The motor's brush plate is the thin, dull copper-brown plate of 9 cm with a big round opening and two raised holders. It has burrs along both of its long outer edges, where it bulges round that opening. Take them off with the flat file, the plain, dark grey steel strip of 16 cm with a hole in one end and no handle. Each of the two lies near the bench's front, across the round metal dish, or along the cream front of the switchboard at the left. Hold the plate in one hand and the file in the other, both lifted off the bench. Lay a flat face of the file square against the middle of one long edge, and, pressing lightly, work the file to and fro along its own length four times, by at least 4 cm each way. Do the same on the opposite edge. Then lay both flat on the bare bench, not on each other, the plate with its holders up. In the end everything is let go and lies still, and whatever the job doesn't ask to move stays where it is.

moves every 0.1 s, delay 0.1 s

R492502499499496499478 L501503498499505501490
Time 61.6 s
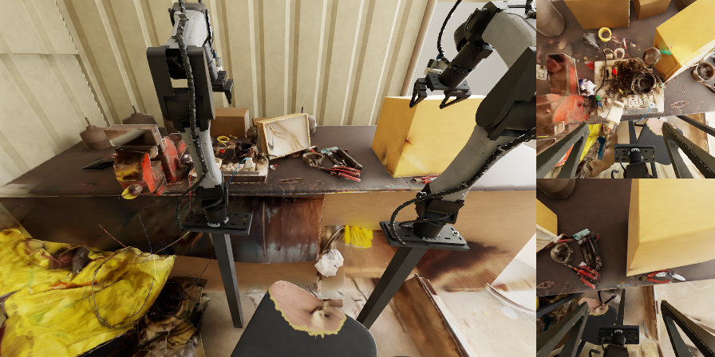C535 R629547422500587549600504494093 L456546434504590544600500491093

R484505498499491499478 L502507497498509502490
R464511494497480497466 L506516493495521505484
R447515490496471495478 L509523489492530508490
R433517487496463493467 L511528485491540510485
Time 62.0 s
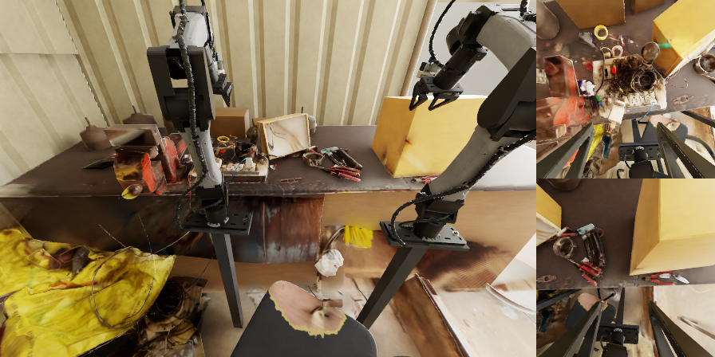C535 R623549422495589546600503505056 L456549433505591541598503481077

R429518486496459492478 L513531482489546511489
R430523488496458491488 L514534480488550511484
R433527491496459491500 L515534479487552511489
R436535497496460491500 L516535479486553511484
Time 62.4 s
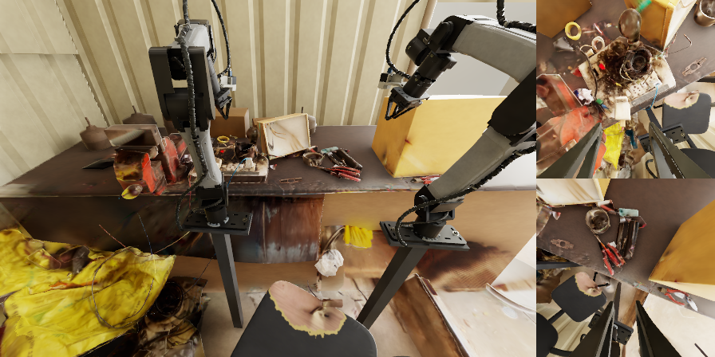C535 R598556418481591536588499548029 L457558429508595529582510444057

R439543503496461492500 L516535478486553512489
R440549507496461492500 L513535477486553512485
R440550509497461492500 L511535476486552513490
R438549510498460493500 L508538479487547512495
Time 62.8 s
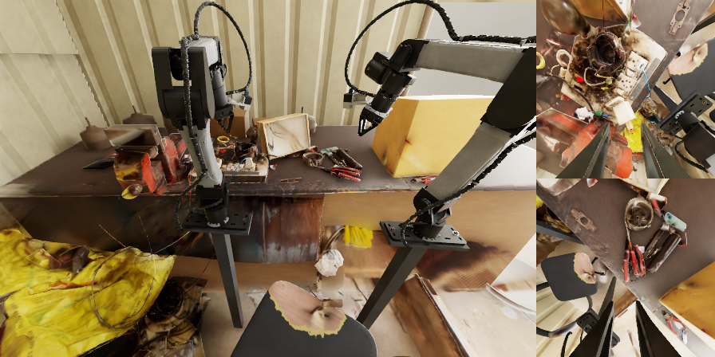C535 R577570417477595521561497579029 L461569424507599512543508410037

R438549510498460494500 L506540482489542511500
R438550508497459495500 L503546488492530507500
R437549508496459496500 L501550493495520505500
R436544508497461498500 L500550497498512502500
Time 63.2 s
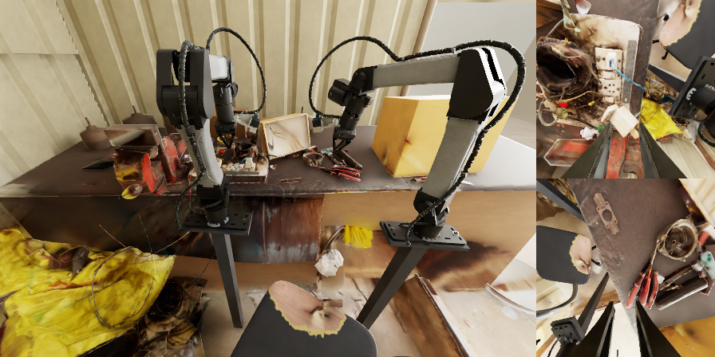C535 R558588420481598506525499597029 L463583419499600500506500400035

R438542507497464499500 L501548501500507501500
R448540503498472499500 L501536503501504500500
R457539501498480500500 L502527504501503500500
R472531498498488500500 L502514503
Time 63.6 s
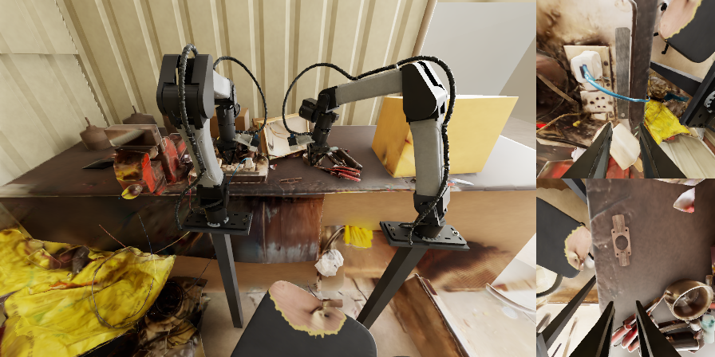C535 R540603423483599498492501600029 L462597418497600499500499400035

R480522499498493501500 L502507500
R487511499498496501500 L502503497
R491504498499497502500 L502503494497502500500
R493501496498497501500 L502503492496502500500
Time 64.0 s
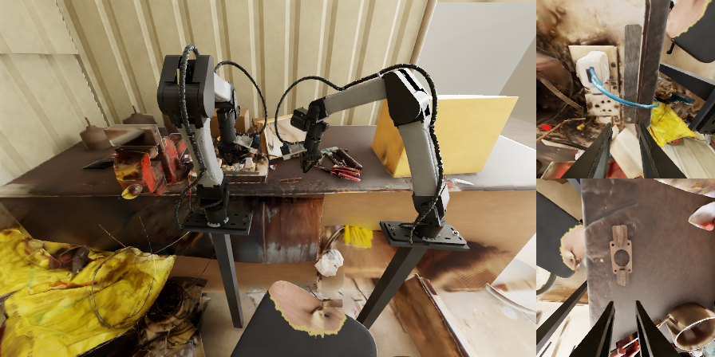C535 R535610424483599498487500599029 L462599420497600502499502400035

R495502494497497500500 L502503492496502500500
R497502493497497500500 L501502493497501500500
R497502493497497500500 L500501494
R498502493497498499500 L500500495
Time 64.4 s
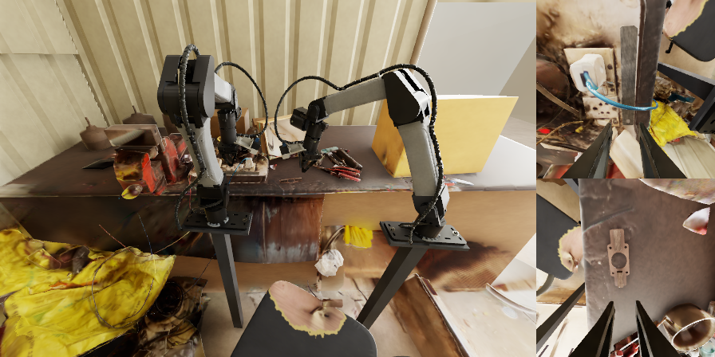C535 R534610424482598498486499599029 L463600420497600501498501400035

R499502494497498499500 L500500497
R500502496
R502501497
R502500499
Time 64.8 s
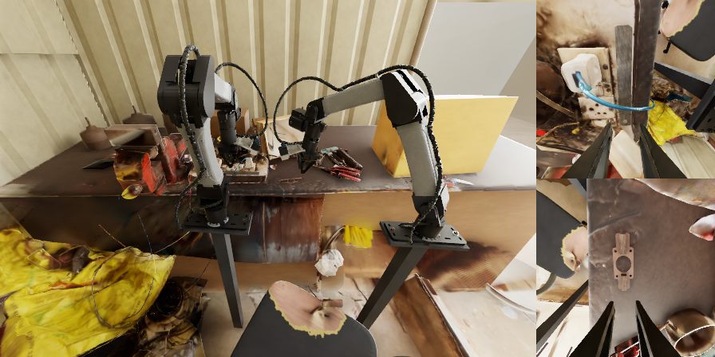C535 R533610423482598496484502599029 L463600419497600499498499400035

hold
hold
hold
hold
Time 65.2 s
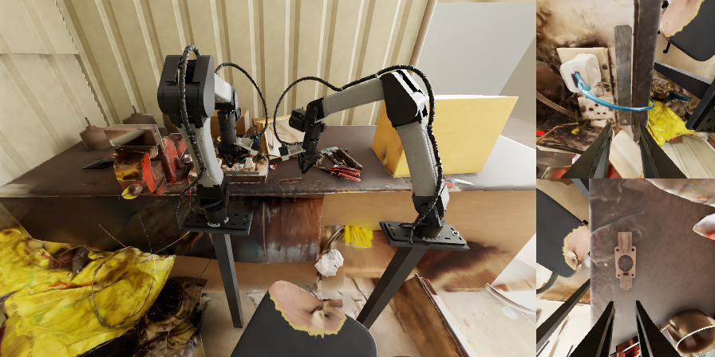C535 R533610422483598495484502599029 L463600418497600499498499400035

R499503501 L501503500
R498507501 L501507500
R496512500 L501513501500499499500
R495516500500499500500 L501515504
R494517499 L501515506
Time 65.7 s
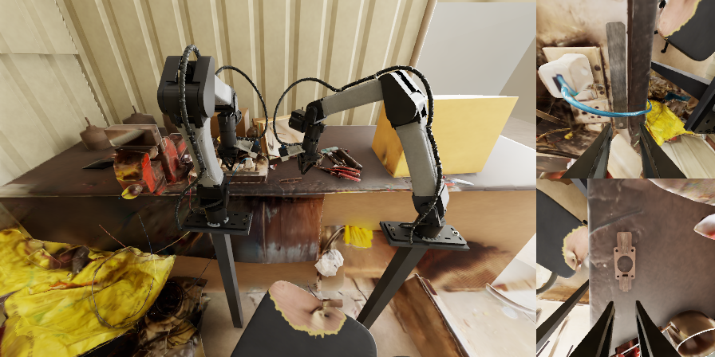C535 R533612423483598495484502599029 L463603417497600497498497400035

R496515498 L501512507502499499500
R497513498 L501510507503498499500
R499512498 L501509507503498499500
R500514497 L501510506502498499500
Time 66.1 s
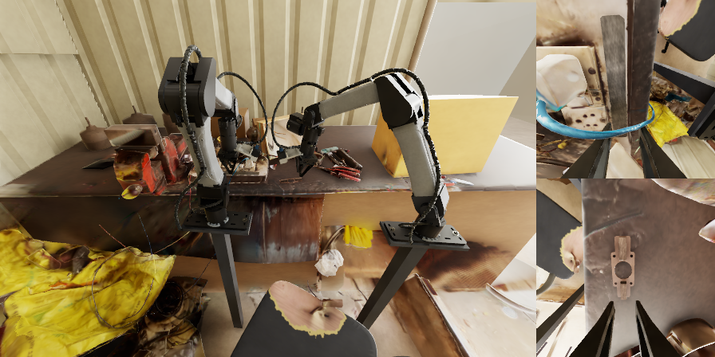C535 R531614423483598495483502598029 L463606417497600497498497400035

R501515497 L501509507
R501514496 L501508507
R501513497 L501508506
R501511497 L501506506
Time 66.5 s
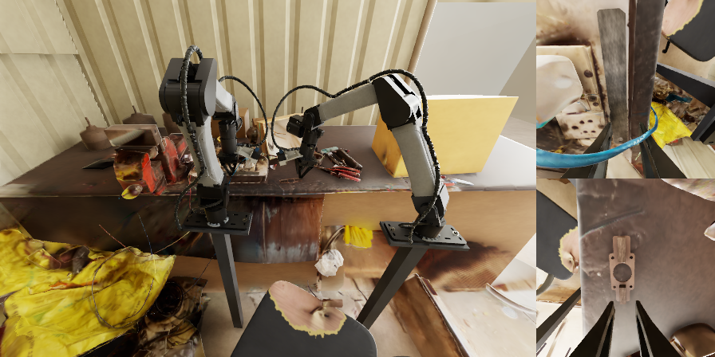C535 R531616423483598495483502598029 L463609417497600497498497400035

R501509496 L501504505
R501508496 L501502505
R502508496 L501502505
R502508496 L501502505
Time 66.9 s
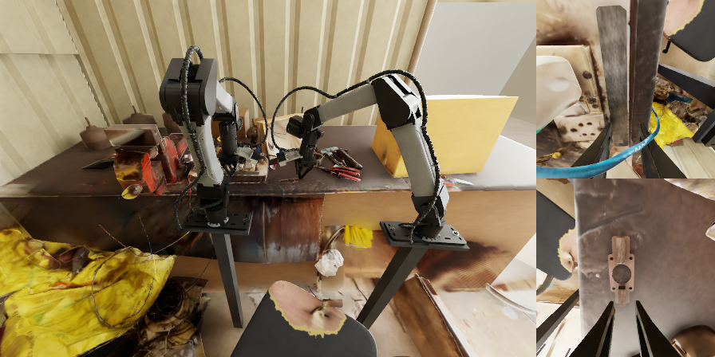C535 R531617423482598495483502598029 L463610417497600498498497400035

R501508496 L501502505
R501506496 L501502505
R500503498 L501501503
hold
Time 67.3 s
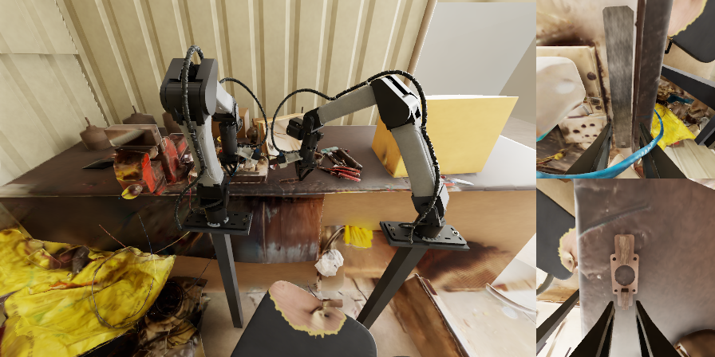C535 R531619422483598494482502598029 L463610418497600498498498400035

hold
hold
hold
hold
R501501500500500500487 L501502501
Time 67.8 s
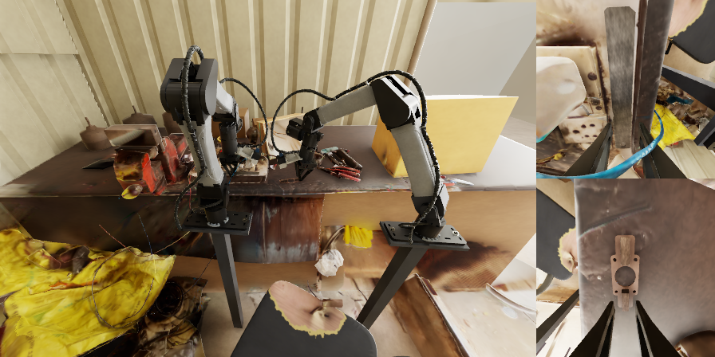C535 R531619422483598495482502598029 L463610418497600498499498400035

R501501500500500500487 L501505501
R501502500500500500493 L500505501
R500502501 L500505501
R500502501501500500484 L500504500500500500466
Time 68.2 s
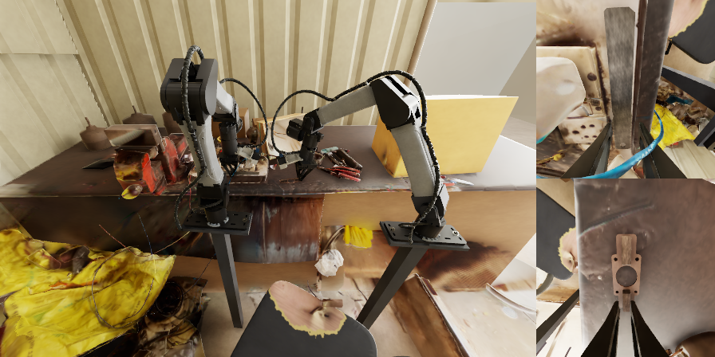C535 R531619422483598494482503598016 L463610418498600498499498400035

R500502501501500500484 L500504500500501500466
R500501501500500500493 L499504498499501500481
R500501501500500500493 L499504497499501500480
R500501501500500500493 L500504497499501500480
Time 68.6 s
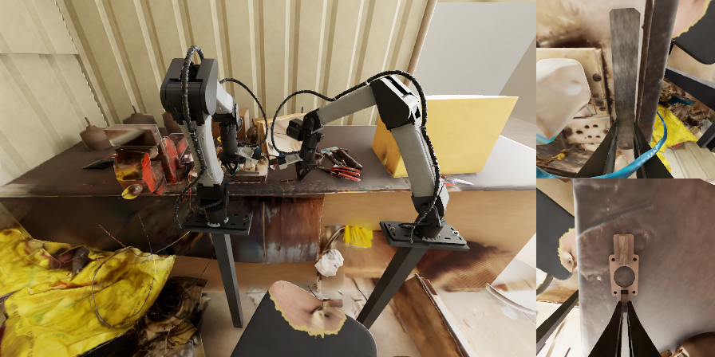C535 R531620422483598495482502598008 L463610419498600500499500400021

L500504497
L500504497
L500504497
L500504497
L500504497
L500504497
L500504497
L500504497
L500504497
L500504497
L500504497
L500504497
L500504497
R500496500 L499500497499501503490
R500491500 L499496498499501505490
R500478500501500500493 L498486498499500512490
R501465500 L497475499499500519490
R503448501509497503493 L492464500500500528490
R506434501516494506493 L486457499500498535490
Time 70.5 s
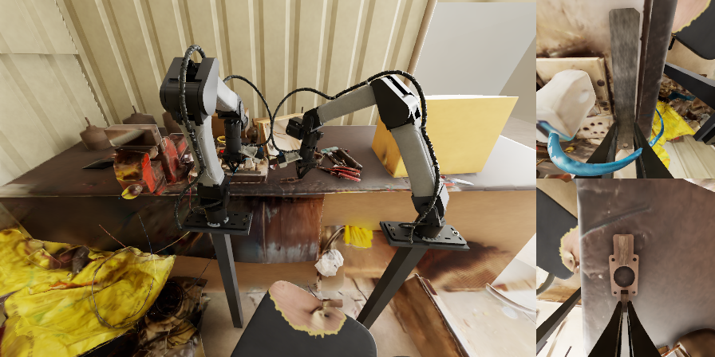C535 R531617422483598494482503598008 L465607420490599501497500400021

R511420500529489511493 L474455495499497537490
R513410501539484515493 L464454492498496537490
R511411503547481518493 L452453491498496527490
R508414509551480519493 L447451492498497517490
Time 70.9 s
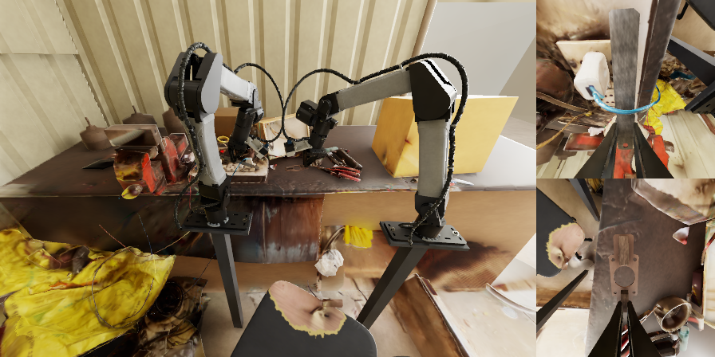C535 R536599420475596513474480594008 L463595421463593502497501400021

R504429513550482518493 L459447494498501501490
R502440514548483517493 L473441496499506489490
R499454514546484517493 L508446501498516482490
R498462513544485517493 L536457504497524480490
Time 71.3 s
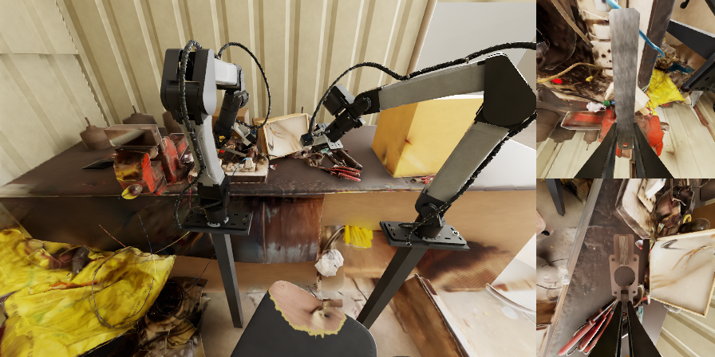C535 R540585419456579542464441572008 L452580423463593503502504400021

R498463513544486518493 L561473507495532482490
R497458514544487520493 L574484510495535485490
R497453514545487522493 L578489514497536487490
R497449512546486523493 L578488517499535488490
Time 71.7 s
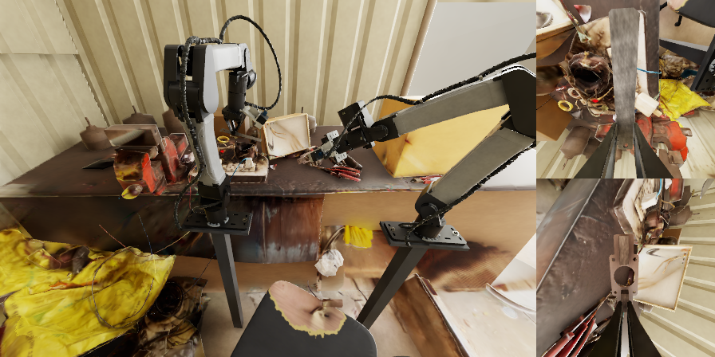C535 R543588419441559555461420545008 L470572429483598510473506404021

R497446509545486523493 L577486519501534487490
R497444507544486522493 L577485522503534487490
R496446506538488520493 L572486520503531488490
R497449503533491517493 L566487517503529489490
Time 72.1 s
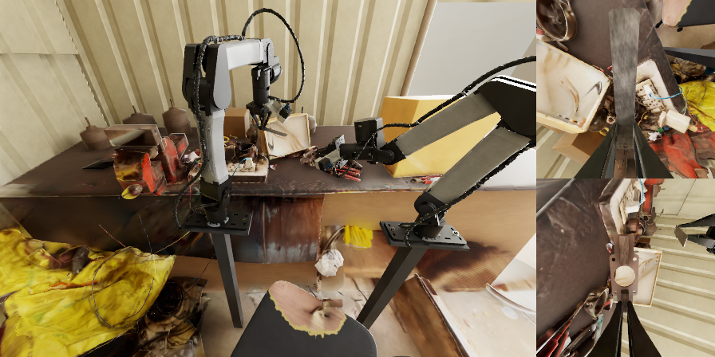C535 R544587421428533560469406515008 L495569436501599513443511419021

R497451501526494514493 L550489508503522492490
R498455499520496511493 L537492500502516494490
R500463500514498509493 L526495489501510497490
R502471500511500507493 L522497485501506498490
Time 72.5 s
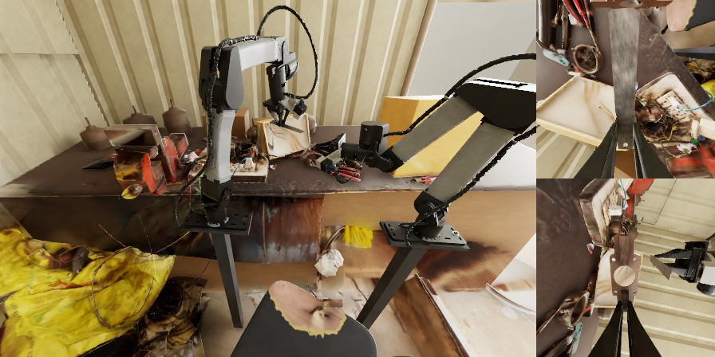C535 R542581421421517559477403497008 L511568439511598514429518432021

R503476500509501505493 L522500481502503499490
R503478501508501505493 L521503479
R503482501506501504493 L515502482
R503484500505501503493 L510496488503498499490
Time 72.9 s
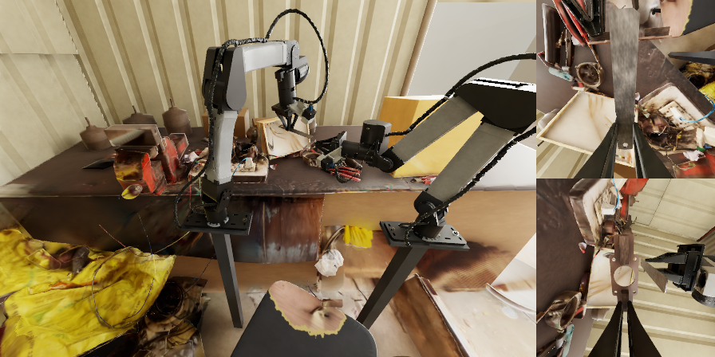C535 R542578421420511559480402492008 L519571433512599511425516436021

R502489500503501502493 L503491496504498498490
R501495500 L499489499505498499490
L497489499504499499490
R500503500 L496490498504500500490
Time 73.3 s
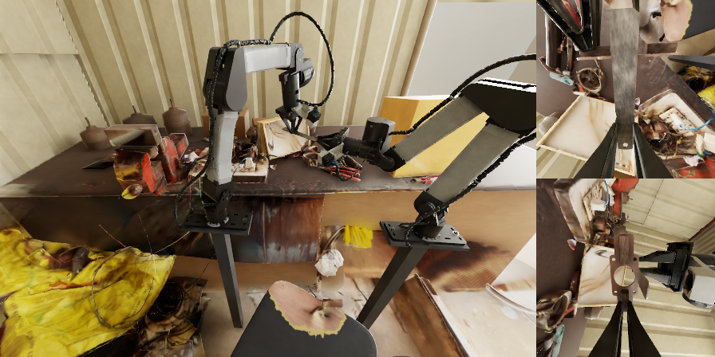C535 R543574421420506560483402487008 L522572431513599511426517435021

R500503500 L496490498504500500490
R500503500 L496490498504500500490
R500503500 L497491499503500500490
R500503500 L497495499
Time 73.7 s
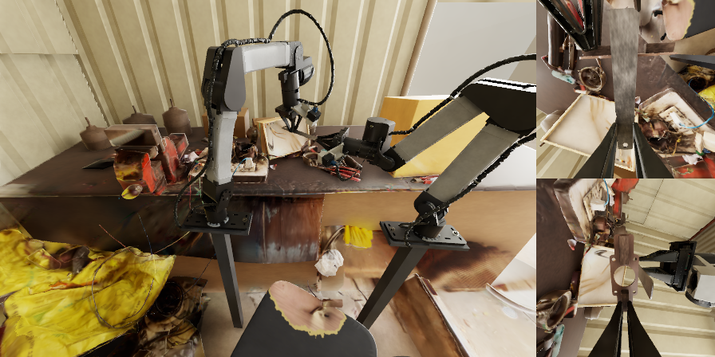C535 R543574421420506560483402487008 L521570431513598513426519435021

R500503500 L498499500
R500503500
R500503500
R500502501
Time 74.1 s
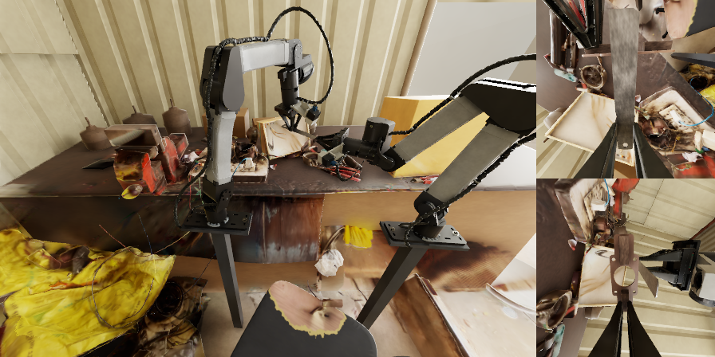C535 R543574421420507560483402488008 L521569431513598514426519435021

hold
hold
hold
hold
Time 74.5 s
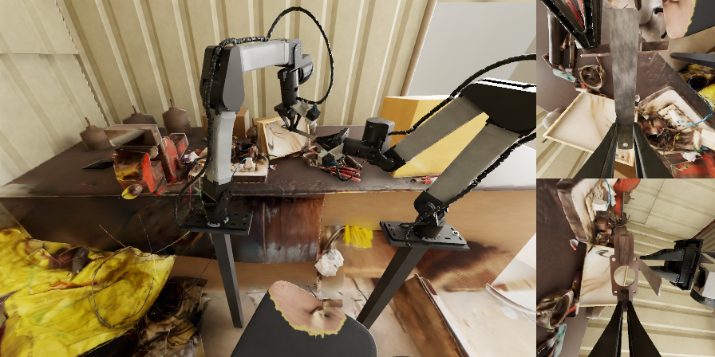C535 R543575421420507560482402488008 L520569431513598514426519435021

hold
L498503505502500501490
L495506509504499502490
L494508511504499502490
L494511511503499502490
L496510510
L497509509
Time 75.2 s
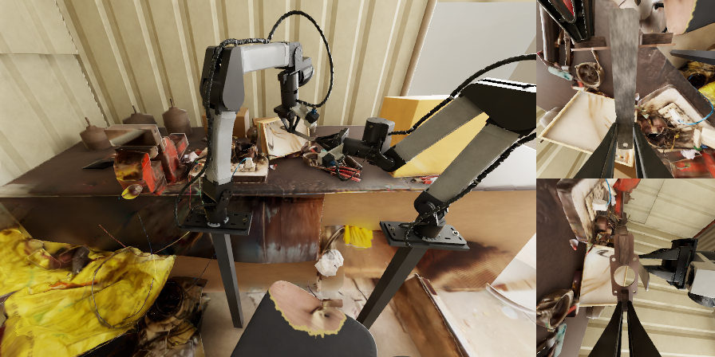C535 R543575421420507560482402488008 L520571432510598516426518435021

L502507501
L508505493
L516504483
R500497500 L523503475
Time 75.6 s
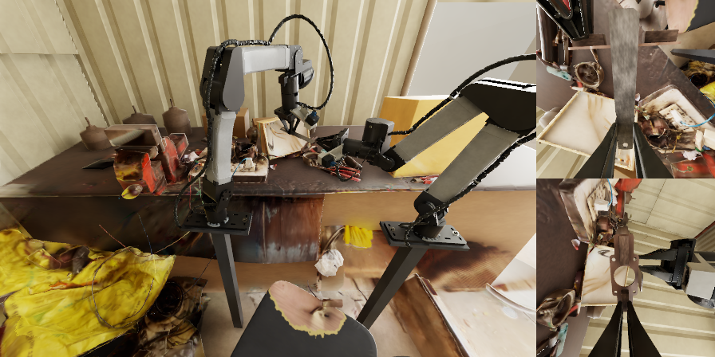C535 R543575421421509560481402489008 L521573432510598516426518435021

R500496500 L523502473
R500496500 L520501477
R499496499 L510501488501496499490
R499497499 L503501496501496499490
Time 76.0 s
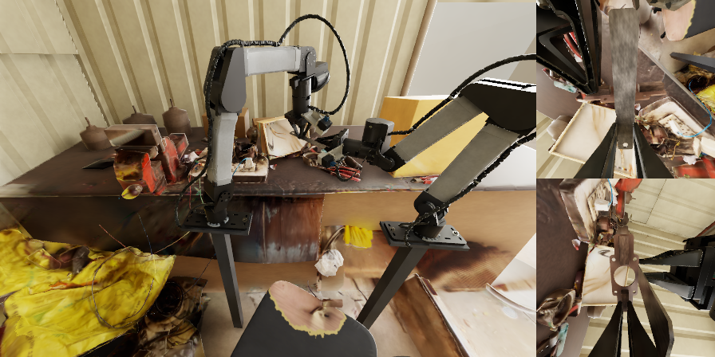C535 R543575421421509560481402489008 L528573423510598516424518438021

R499497499 L492501509501497500490
R500497500 L485501517
R500497500 L478501525
R500497500 L472501532
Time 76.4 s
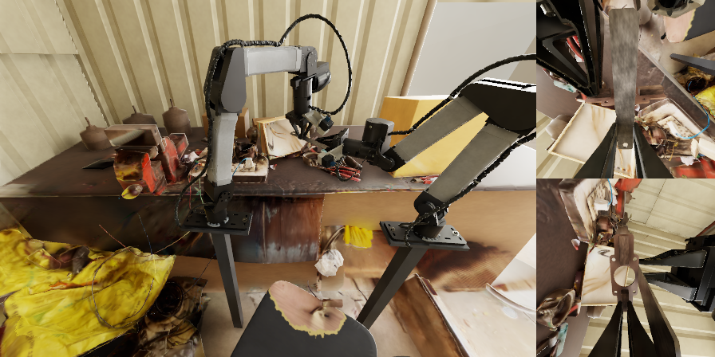C535 R543575422421509560481402489008 L528573424510598516426518436021

R499497499 L473501531
R499497499 L476501527
R499497499 L486501518
R500497500 L493501510
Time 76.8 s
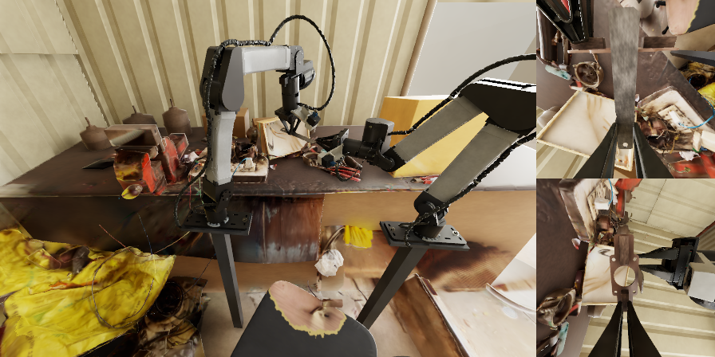C535 R543575422421509561481402490008 L520573432509598516427518434021

R500497500 L505501498
R500498500 L512502490
R499498499 L519502482
R499498499 L525502474
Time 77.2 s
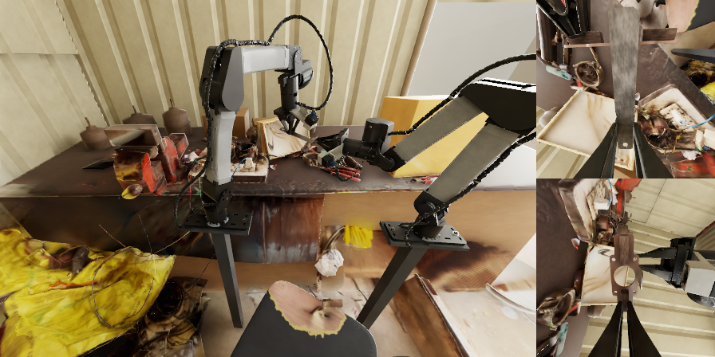C535 R543575422421508561482402489008 L520573432510598516426518436021

L523502474
L519502477501497500490
L510503487501496500490
L504503495500496500490
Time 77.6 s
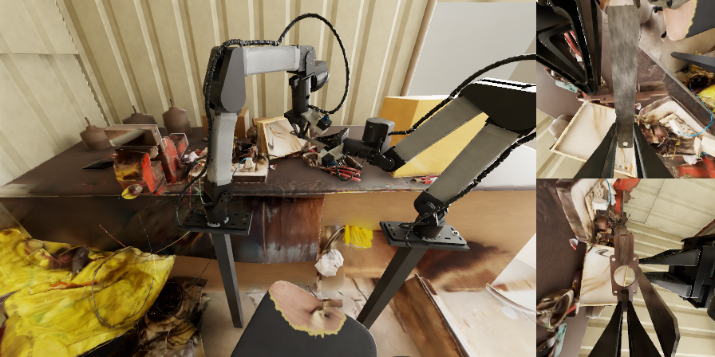C535 R543575422421507560482402488008 L529572423511598517424519438021

L492503508500496500490
L485503516
L478503524
L472504531
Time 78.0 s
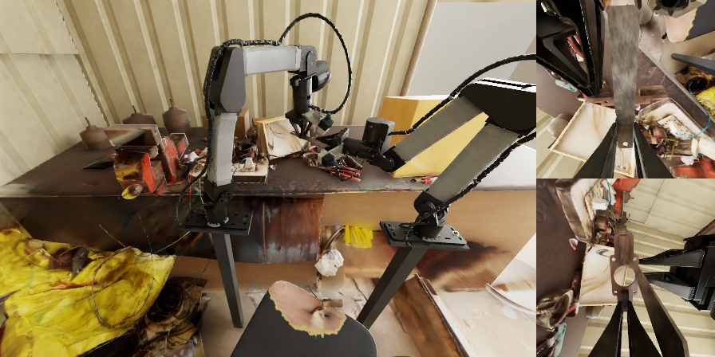C535 R543574422421507560482402488008 L528572424510598517426519436021

L473504530
L476504527
L486504517500503500490
L493504510500503500490
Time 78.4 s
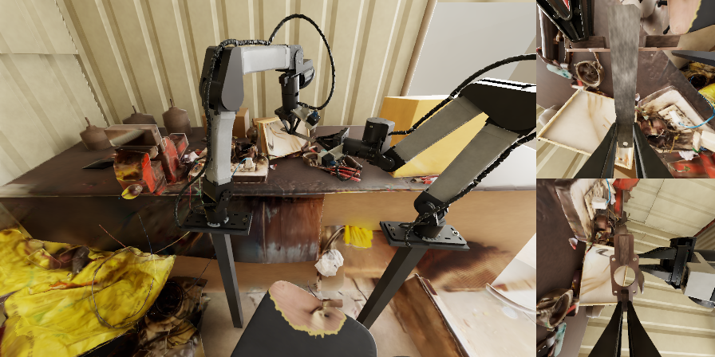C535 R543574422421507561482402488008 L519572433510598517428519433021

L505504497500503500490
L513504489
L520504480
L525504473
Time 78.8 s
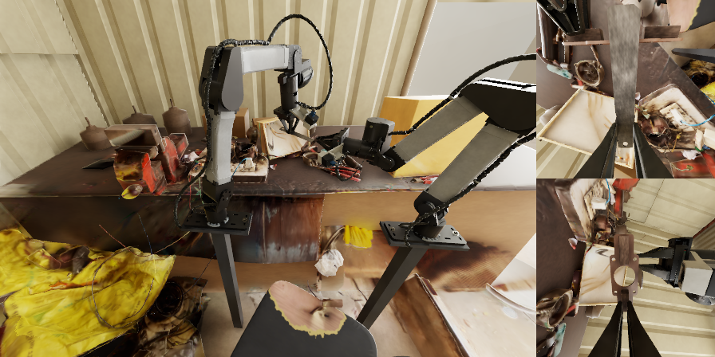C535 R543574422421507561482402488008 L519572433510598517426519435021

L523504473
L519504477
L510504487500496500490
L503504495500496500490
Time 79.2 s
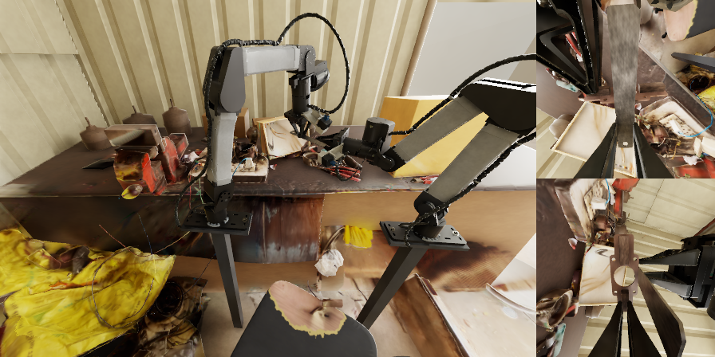C535 R543574422421507560482402488008 L529572423511598517424519438021

L492504509500496501490
L484504517
L477505525
L472505531
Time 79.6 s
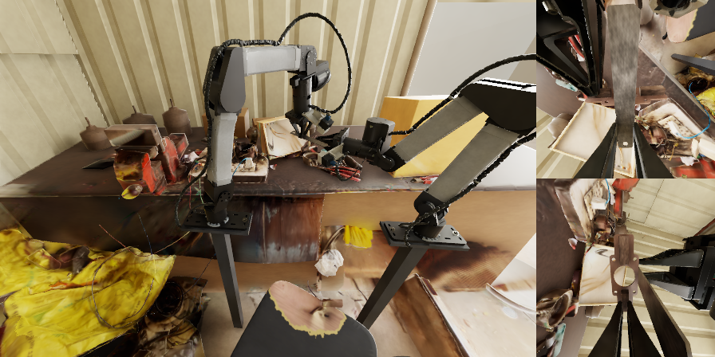C535 R543574422421507560483402488008 L529572423511598517426519436021

L474505529
L477505525
L487505515499504500490
L495505508499504499490
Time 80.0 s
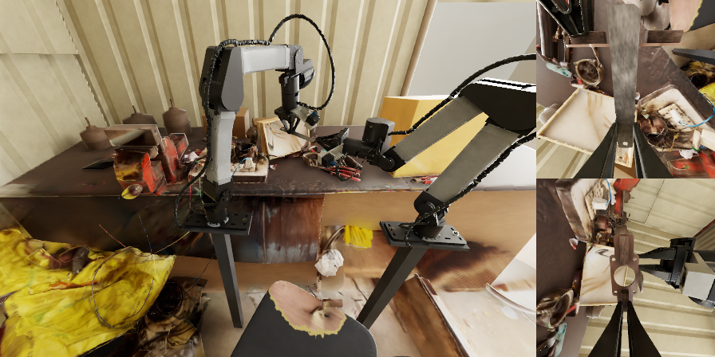C535 R543575422421507560482402488008 L519572433509598518428519433021

L507505495499504499490
L515505486
L522505478
L527505471
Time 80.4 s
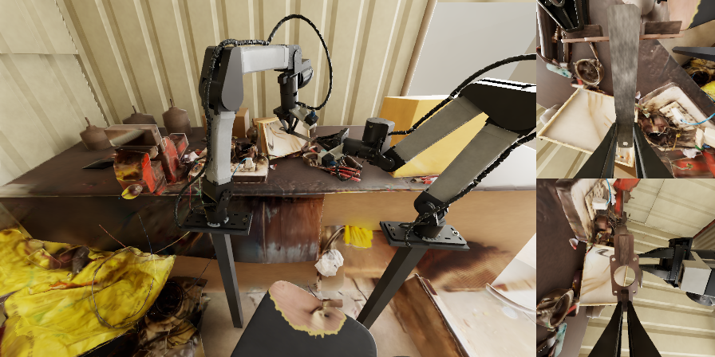C535 R543575422421507560482402489008 L520572432509598518426519436021

L524504473
L520503477500497499490
L510503488500496500490
L503503496500496500490
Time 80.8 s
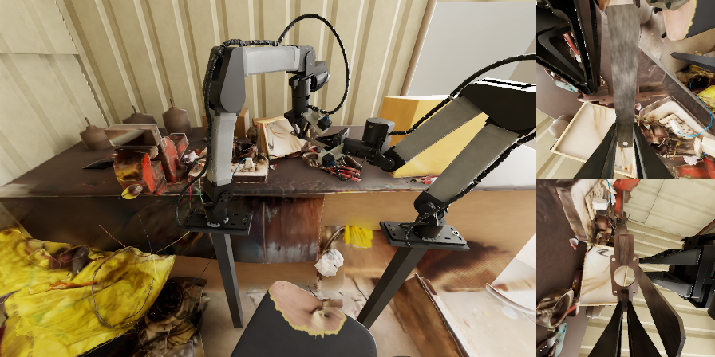C535 R543575422421507560482402489008 L529573423511598517424519438021

L492503508501496500490
L485503517501497500490
L478503524
L475502528
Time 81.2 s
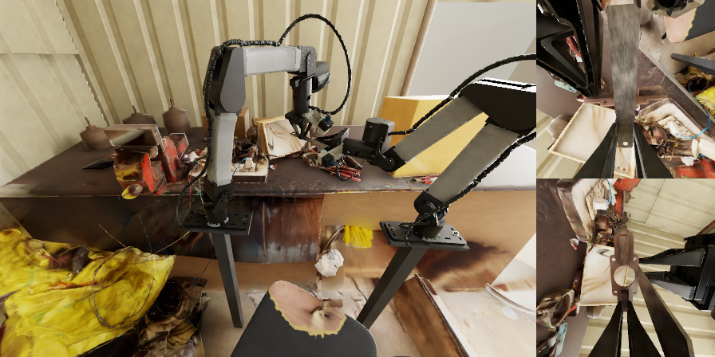C535 R543575422421508560482402489008 L528573424510598517426519436021

L480502523
L485502517
R500498500 L489503514
R500498500 L490503513
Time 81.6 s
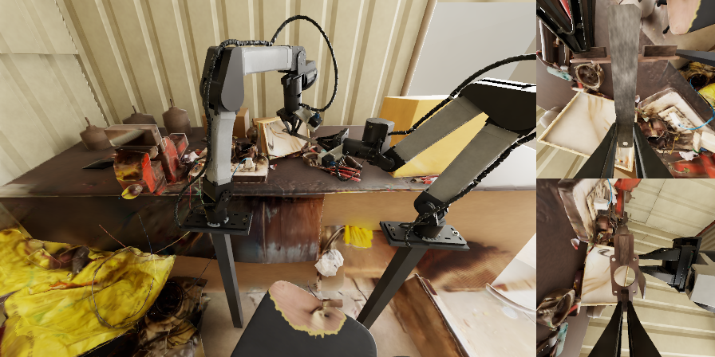C535 R543575422421508561482402489008 L521573431509598518427519434021

R500498500 L491503512
L495503508
L498503505
L499496502
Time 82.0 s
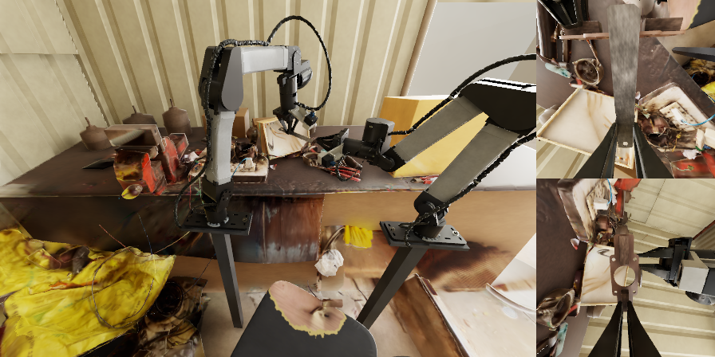C535 R543575422421508561482402489008 L519573434509598518426519435021

L498489501
L498489501
L498494501
L497501500
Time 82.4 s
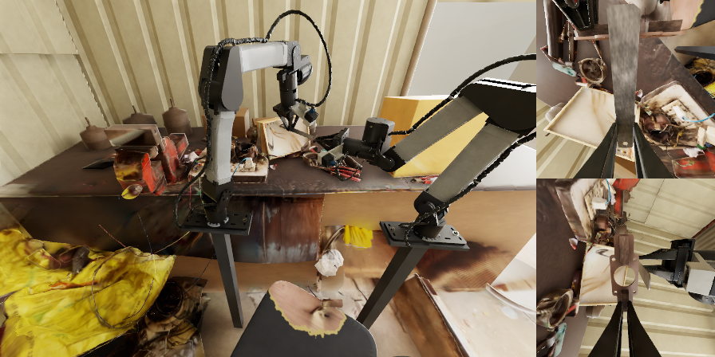C535 R543574422421507561482402488008 L519570434511597519426521436021

L497502500
L498502501
L498502501
L499502501
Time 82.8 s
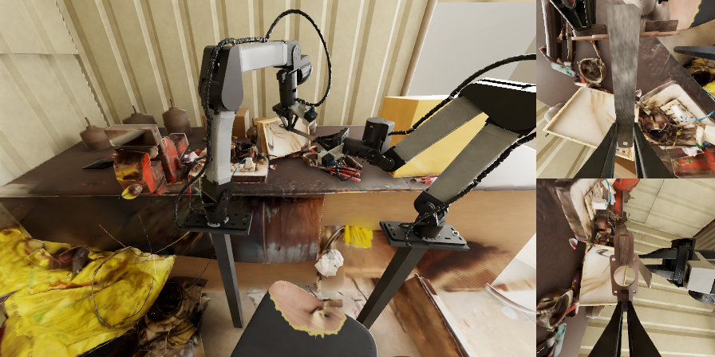C535 R543574422421507560482402488008 L519570434510598519426520436021

L500502501
hold
hold
hold
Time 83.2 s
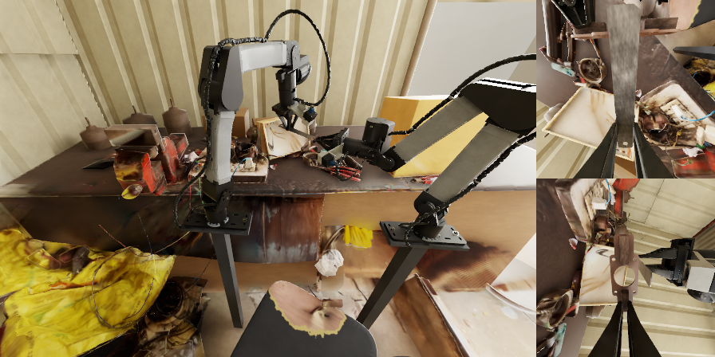C535 R543574422421507560482402488008 L518570434511598518426520436021

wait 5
L497499504
L493497507
R500500500498500501493 L487492513
R500500500497501502493 L482487517499501500490
